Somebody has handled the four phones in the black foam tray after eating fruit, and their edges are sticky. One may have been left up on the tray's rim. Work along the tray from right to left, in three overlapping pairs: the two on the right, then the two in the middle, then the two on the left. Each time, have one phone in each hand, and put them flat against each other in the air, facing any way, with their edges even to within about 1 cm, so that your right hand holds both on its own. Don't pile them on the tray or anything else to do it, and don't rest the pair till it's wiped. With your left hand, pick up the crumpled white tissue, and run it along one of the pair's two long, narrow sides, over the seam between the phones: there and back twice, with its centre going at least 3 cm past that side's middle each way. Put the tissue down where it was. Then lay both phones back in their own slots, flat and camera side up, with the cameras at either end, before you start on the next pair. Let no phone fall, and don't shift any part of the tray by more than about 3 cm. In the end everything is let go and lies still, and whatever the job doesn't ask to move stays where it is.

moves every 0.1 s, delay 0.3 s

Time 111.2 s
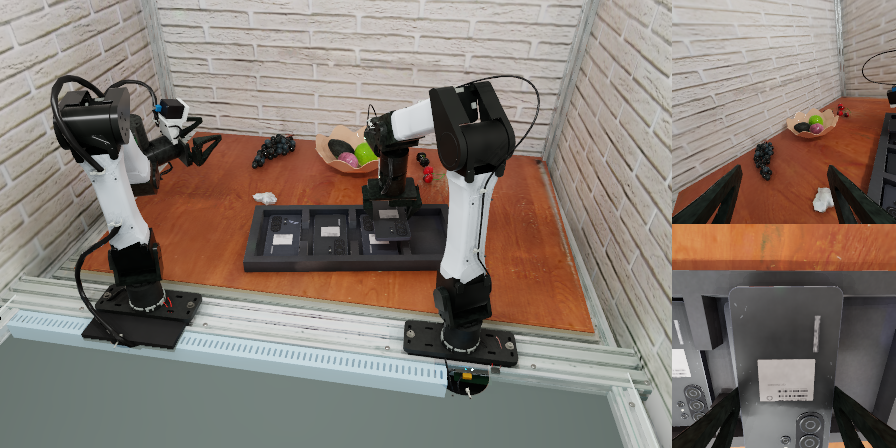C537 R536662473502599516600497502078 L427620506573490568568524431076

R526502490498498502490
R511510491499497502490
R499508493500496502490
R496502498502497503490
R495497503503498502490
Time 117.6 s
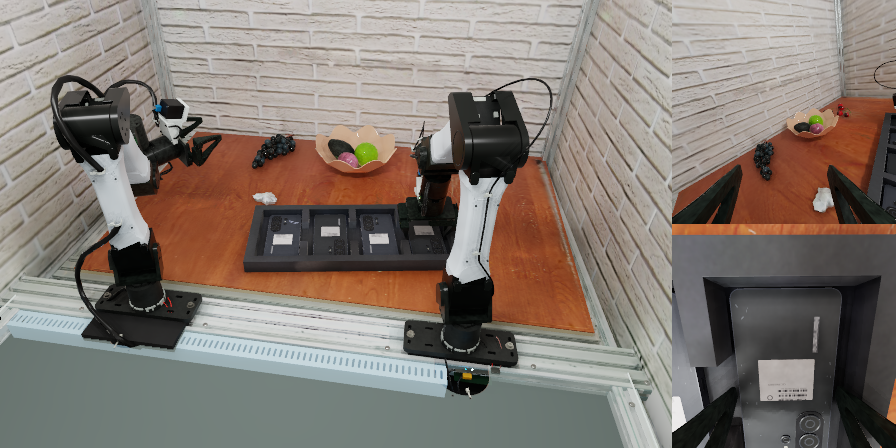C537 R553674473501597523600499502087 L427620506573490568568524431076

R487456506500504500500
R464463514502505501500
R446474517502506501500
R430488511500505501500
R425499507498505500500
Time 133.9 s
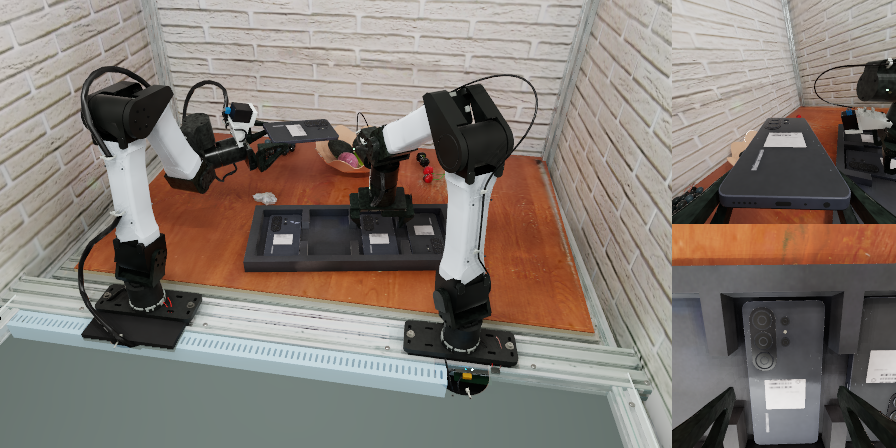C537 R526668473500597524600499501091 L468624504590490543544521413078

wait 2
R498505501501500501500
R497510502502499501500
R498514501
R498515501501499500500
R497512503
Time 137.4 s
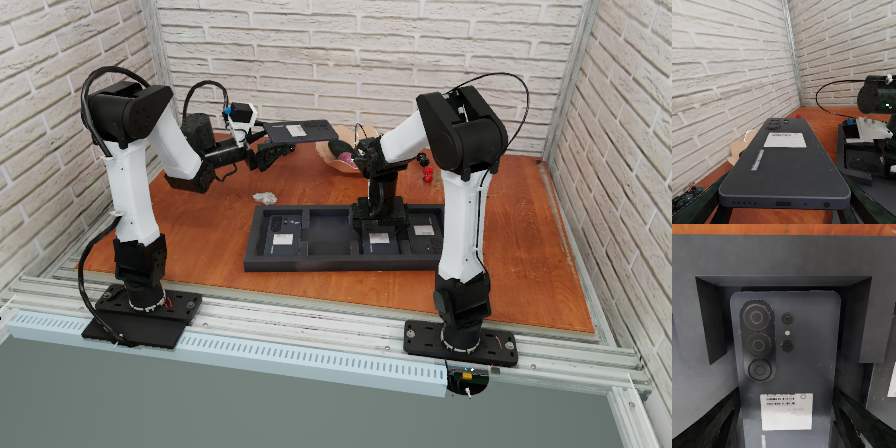C537 R526673472502598521600498503078 L468624504590490543544521413078

R493441506500474502490
R487438510502461504490
R484439509503452506490
R482441506504448506490
R483443502506446506490
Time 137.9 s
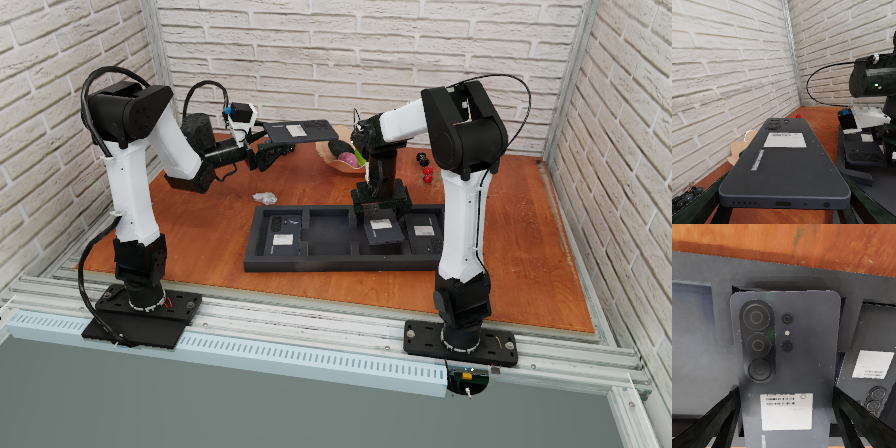C537 R525661474500599516598496521078 L468624504590490543544521413078

R484444500506445506490
R484444498508445507490
R484443497510445508490
R485447494511446508490 L502500499
R485449491512446508490 L503500499
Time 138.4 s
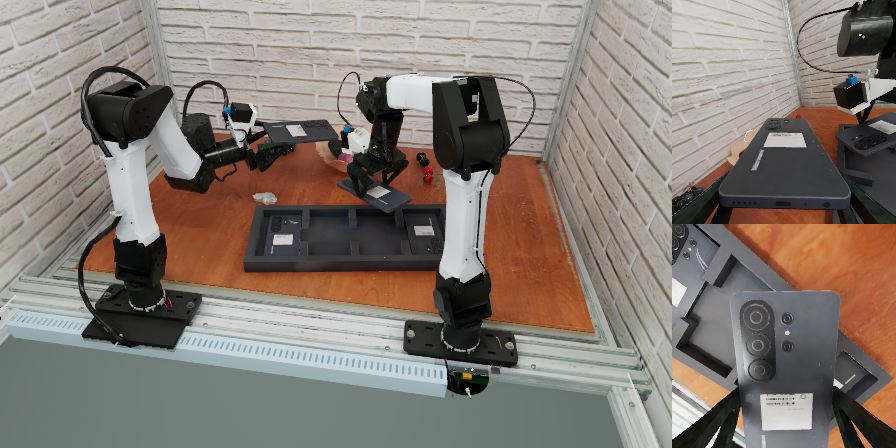C537 R520641478485598516567498574078 L468624504590490543544521413078

R486450490513448508490 L514500490500504500490
R486450489514449509490 L523500483500508500490
R488456492513462508490 L539500468500513500490
R490462495511474508490 L549500458499517500490
R491475496507485507490 L551500450499519500490
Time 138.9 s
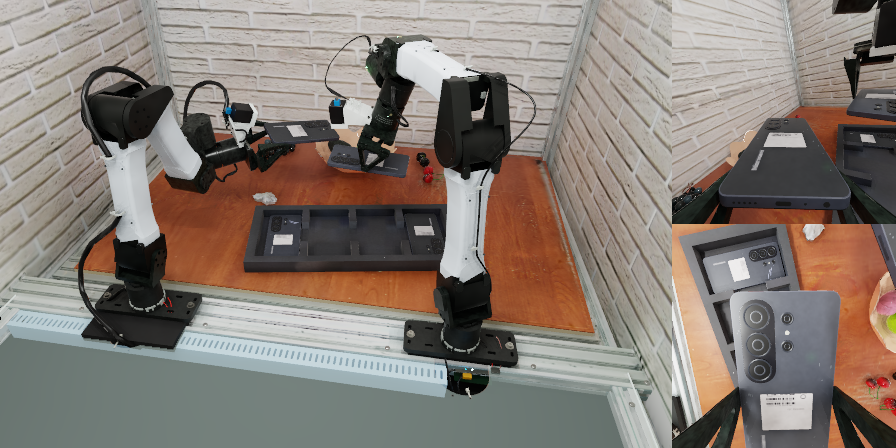C537 R517624478470594514511489599078 L471624502591490541542521412078

R491484498505491507490 L548499448499519500490
R486492500504495507490 L537499456500515499490
R481496503504498507490 L529498464500512499490
R477501502503498506490 L516498479500507499490
R474505500502498506490 L508498490500503499490
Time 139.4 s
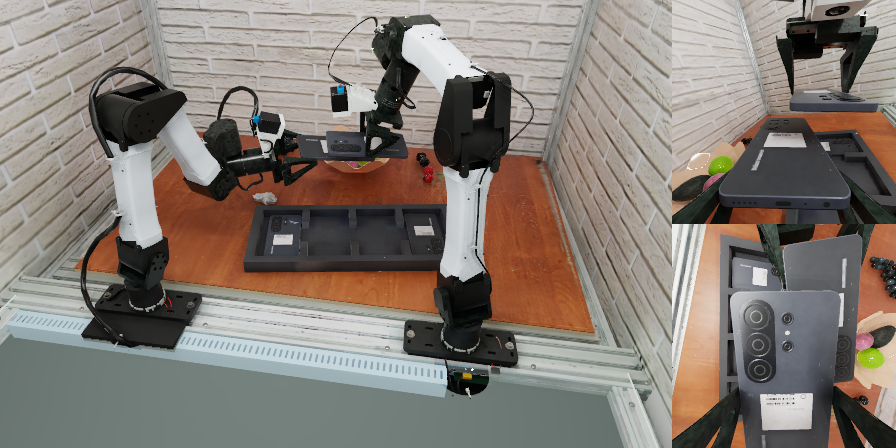C537 R516617477464592514490481598078 L491624482598491515517521404078

R479501500502499506490 L503498498
R486497502502501506490 L502498499
R491493503503501506490 L501498501
R491492503502501505490 L501498501
R492492502502501505490 L501498501
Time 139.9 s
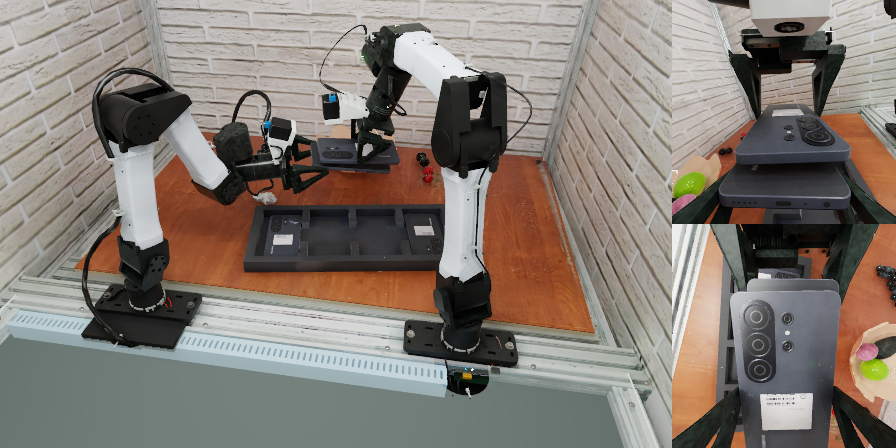C537 R511621476463592513488481598078 L495624477599491509511521403078

R492492501502501505490 L501498501
R492491501502500505490 L501498501
R493492500502500504490 L501498501
R495493499502500503490 L501498501
R497494499
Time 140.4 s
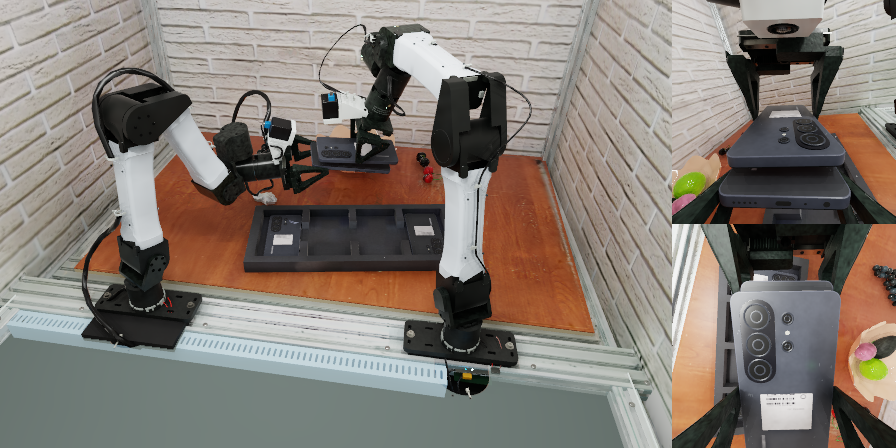C537 R511620477462591514489481598078 L495624477599491509511521403078

R499495499
R501495498
R501496498
R501496498
R501499498
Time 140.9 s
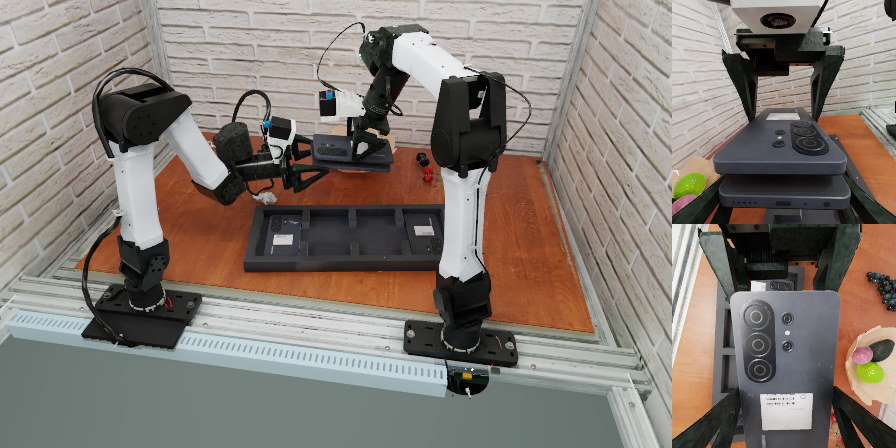C537 R509620478460590515490480597078 L495624477599490509511521403078

hold
R501502499
hold
hold
hold
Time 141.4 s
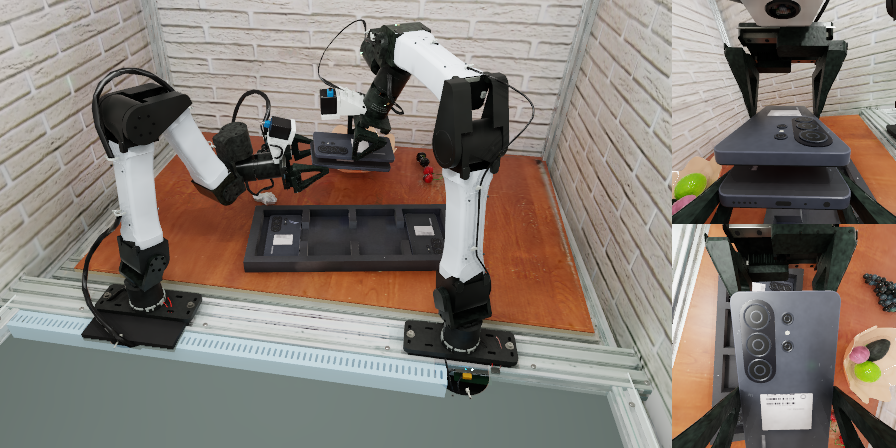C537 R509619477459590516490479597078 L495624477599490509511521403078

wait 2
R499503501
R498506502
R498509503501500500490
R497510503
R497509503
R497506503502500501490
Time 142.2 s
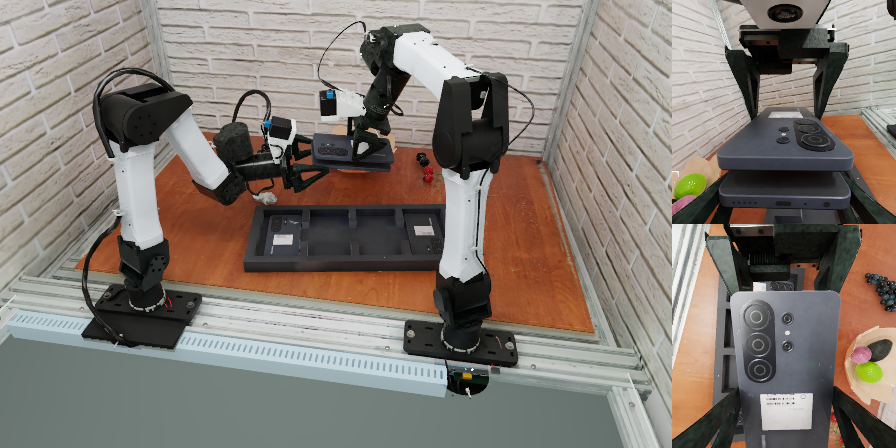C537 R509620477460590515490479597078 L495624477599490509511521403078

R498503502
R498502502
R498501502
R498501502
R498501502
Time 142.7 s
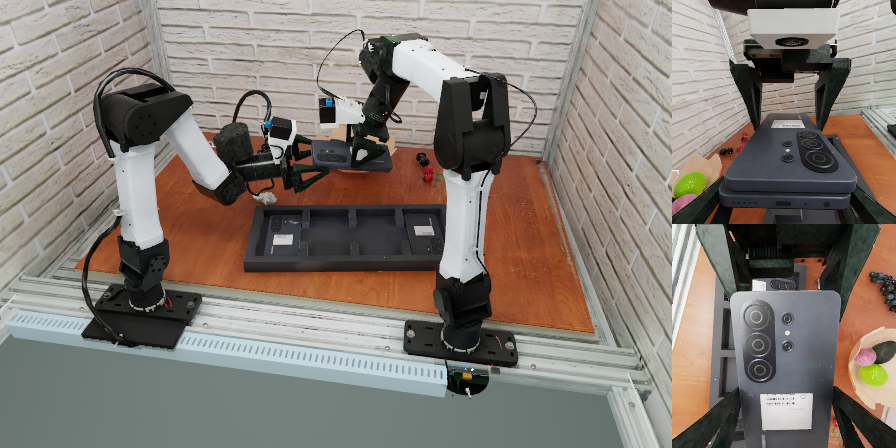C537 R509623477459590516490478597078 L495624477599490510512520403078

R499501502
R498501502
R499501502
R499501501
hold
R501502500
R501502500
R501502500
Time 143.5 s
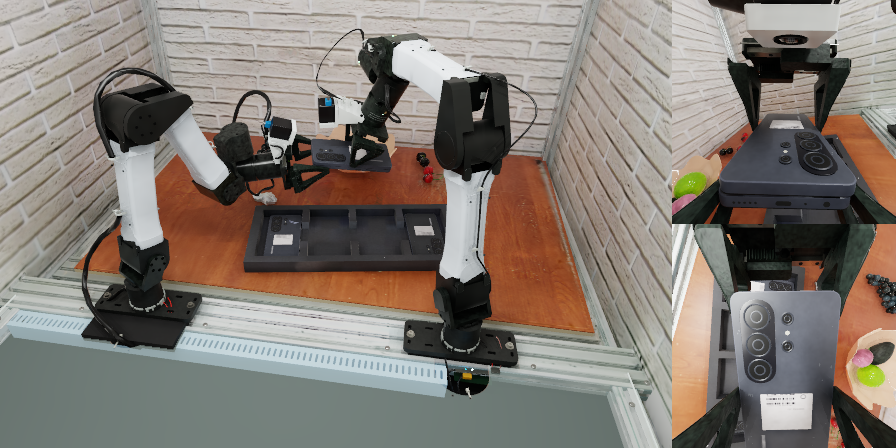C537 R508623477459590517490477597078 L495624477599490510512520403078

R501502500
R501502500
R501502500
R501502500
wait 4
R500501500499500500515
R500501500499500500515
R500501500499500500514
L499498499
L499497499
L499497499
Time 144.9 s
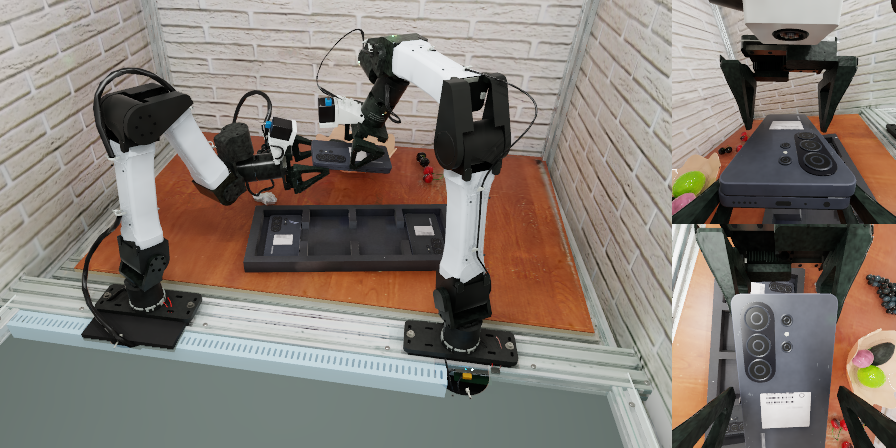C537 R508623477458589516490478597092 L495625477599491510511519403078

R502500498 L499497499
R503498496498500499500 L499497499
R506492495 L499497499
R508487495499498498500 L499497499
R520488500501497499500 L499497499
R530493503502496499500 L499497499
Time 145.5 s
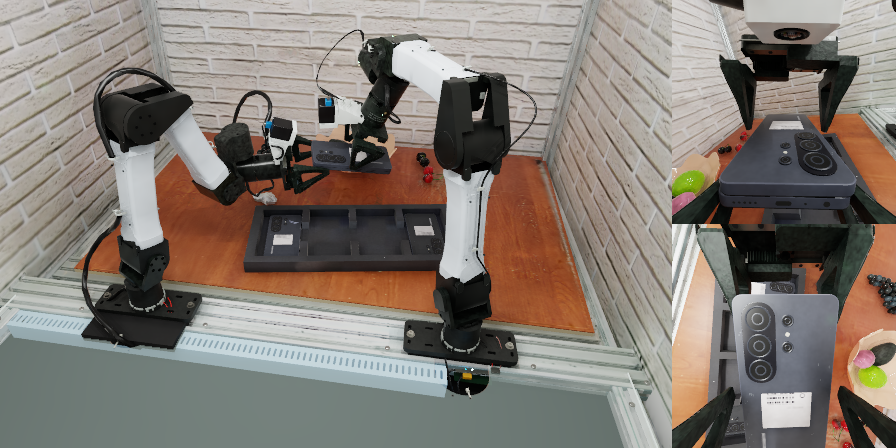C537 R508623477459590515490479597092 L495625477599491510511519403078

R539501503501497499500 L499498500
R541503502501497499500
R533507499499497500500
R525510497499498500500
R513507494499497500500
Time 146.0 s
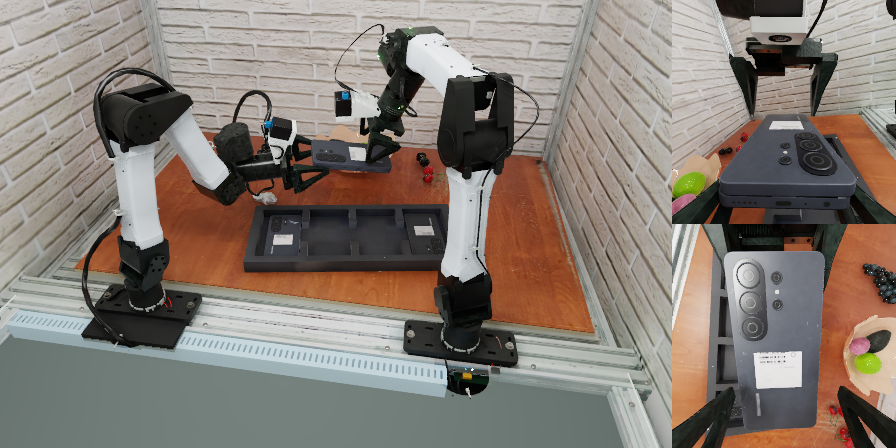C537 R520621480459590517491477597092 L495624477599490509511520403078

R505503494499497500500
R500498495501497500500
R500497495
R500497495
R500497495
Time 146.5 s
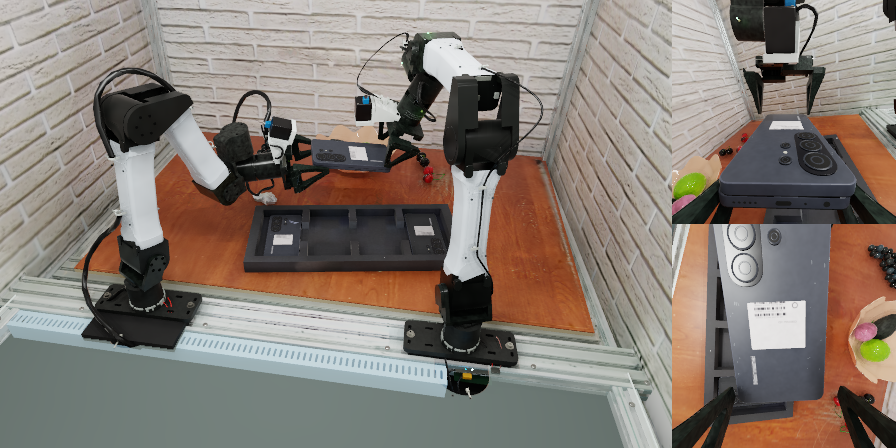C537 R526624481459590516492479598092 L495624477599490509511521403078

R500497495
R500498495
R500497496
R500497497
R500498498
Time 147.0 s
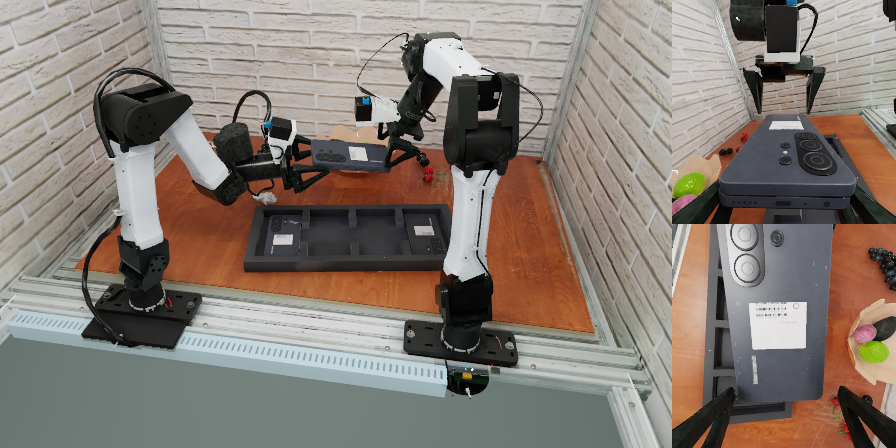C537 R526624480459590515490479597092 L495624477599490509511520403078

hold
hold
hold
hold
R499503501
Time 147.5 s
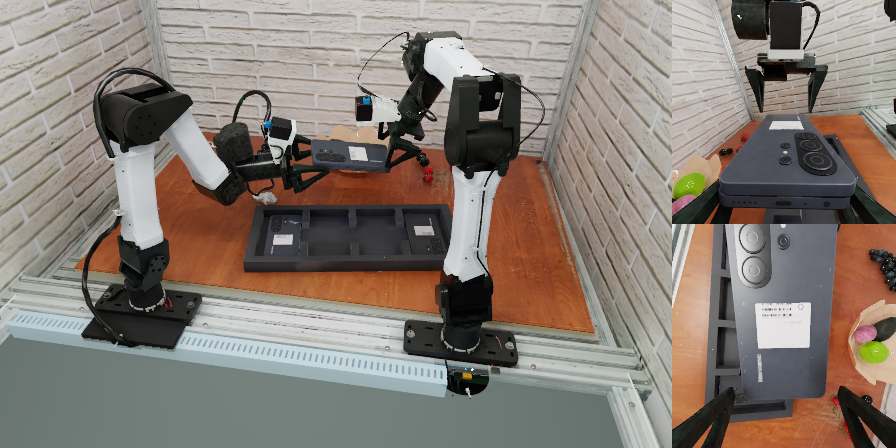C537 R526623479459590515490479597092 L495624477599490509511521403078

R499506502
R499507502
R498508504
R498508505501500500500
R498507506
R497507506
R497509506500500499500
R497509505
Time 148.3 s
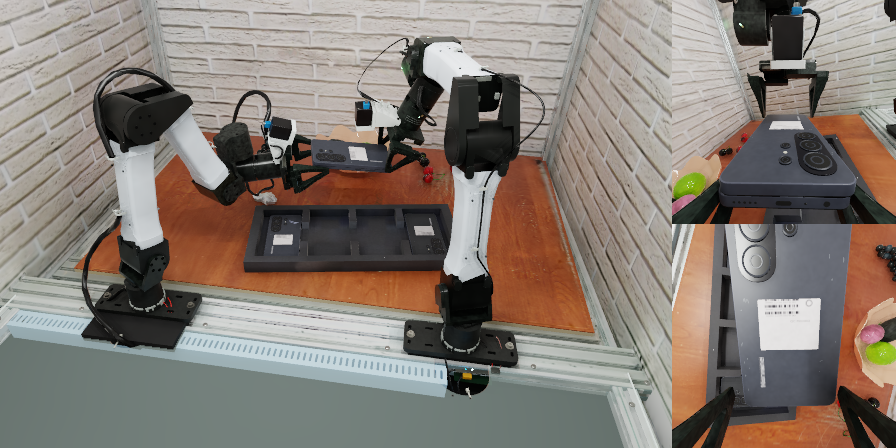C537 R526626479459590514490481598092 L495624477599490509511521403078

R497507505
R499507505
R499507505
R499507504
R500507504
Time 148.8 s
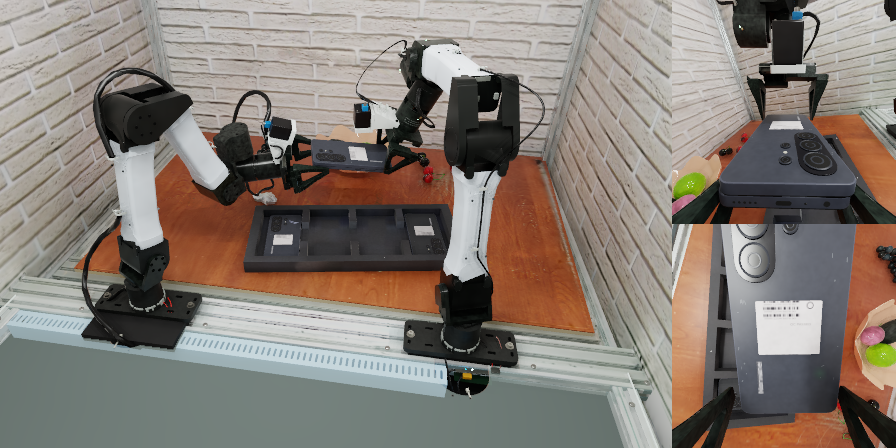C537 R526627479459590514489480597092 L495624477599490509511521403078

R500507504
R501506504
R501505503
R501504502
R501502501
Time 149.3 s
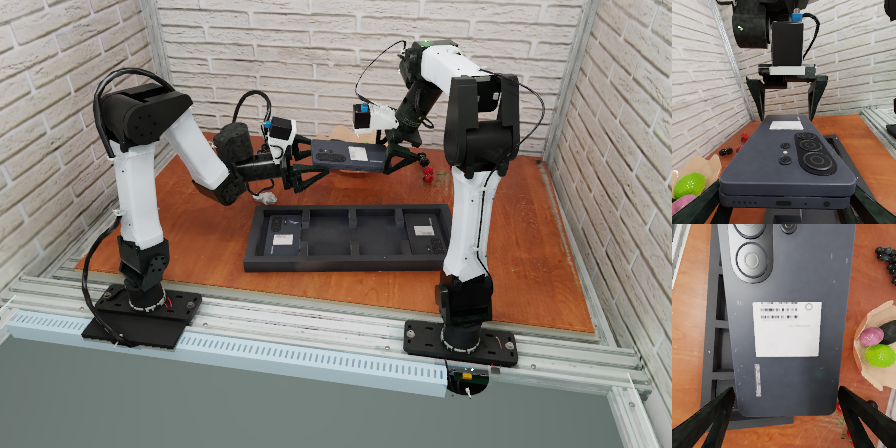C537 R525628480459590514489479597092 L495624477599490509511521403078

hold
hold
hold
R500500500500500500485
R500499500500499500485
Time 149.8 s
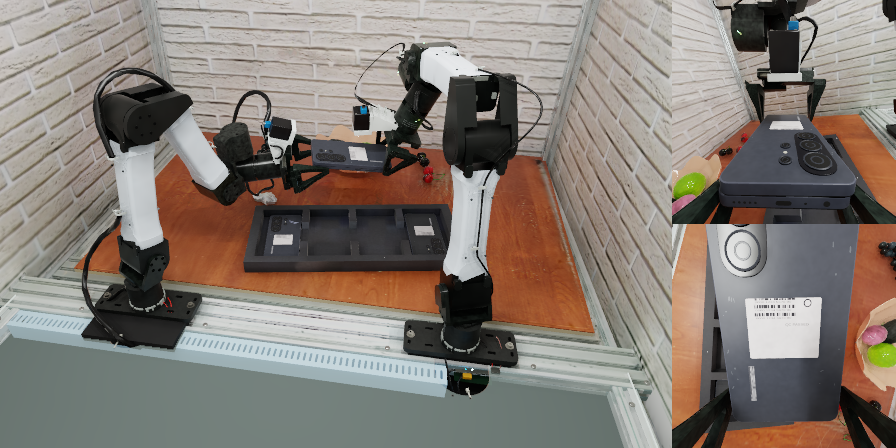C537 R526629481460591514490481598092 L495624477599490509511521403078

R500499500500499500491
hold
hold
hold
hold
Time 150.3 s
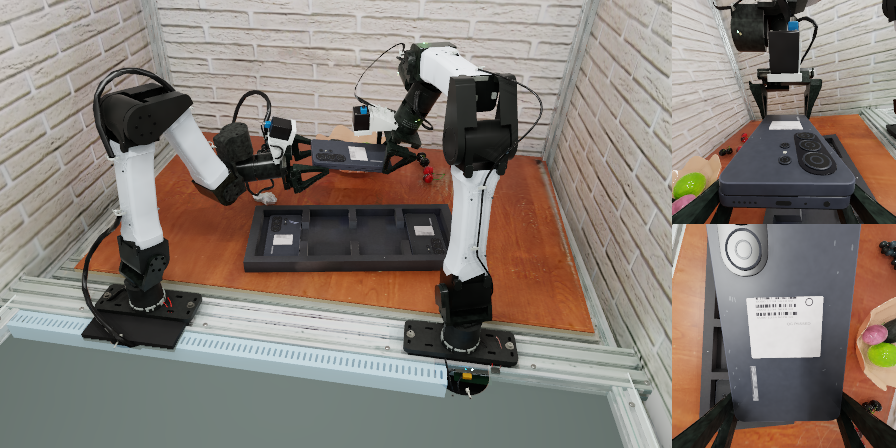C537 R526629481460591513490481598079 L495624477599490509511520403078

hold
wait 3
R500499500501500501460
R500499500501500501460
R500499500501500501460
hold
